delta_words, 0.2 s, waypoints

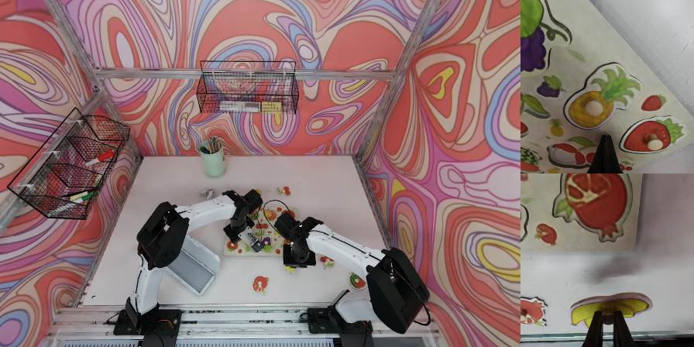R 127 835 293, 0 100 0, 100 0 -5, 12. L -75 871 412, 1 100 1, -75 1 -66, 0. Camera 895, 0 76 65, 100 0 0

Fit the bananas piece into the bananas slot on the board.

R right 12 up 1 away 65 tipnear 1 ccw 2 tipright 1 close 12 L left 1 down 4 near 2 tipnear 1
